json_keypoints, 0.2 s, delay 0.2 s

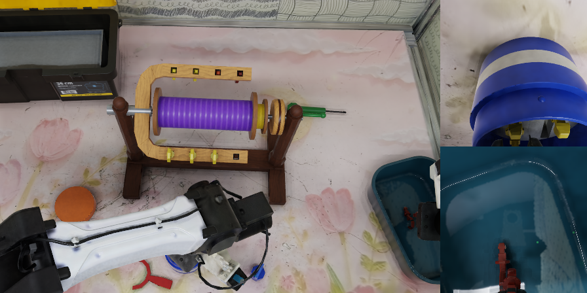R 222 -448 60, 40 -2 -92, -5 -100 0, 5. L 178 18 63, 18 21 -96, -74 67 1, 15. Camera -3 -11 843, 43 -4 -90, -1 -100 4
{"right": {"points": [174.1, -446.3, 169.5, 222.7, -436.0, 59.6, 221.5, -460.8, 59.5]}, "left": {"points": [156.0, -8.1, 178.3, 164.9, 29.2, 63.2, 190.5, 6.0, 62.9]}}

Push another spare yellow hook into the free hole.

{"right": {"points": [174.2, -446.5, 169.6, 223.5, -423.4, 59.7, 221.0, -473.7, 59.6]}, "left": {"points": [156.0, -8.0, 178.0, 170.3, 24.3, 62.9, 185.1, 10.9, 62.7]}}
